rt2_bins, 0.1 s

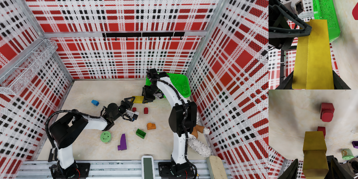R 402 -134 157, 5 40 -91, -100 -4 -7, 57. L 390 -57 151, 70 -71 -5, 9 16 -98, 57. Camera -52 -69 805, 64 0 -77, -1 -100 -1

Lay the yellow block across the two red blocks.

0 128 129 127 128 128 128 101 128 128 128 128 128 128 210
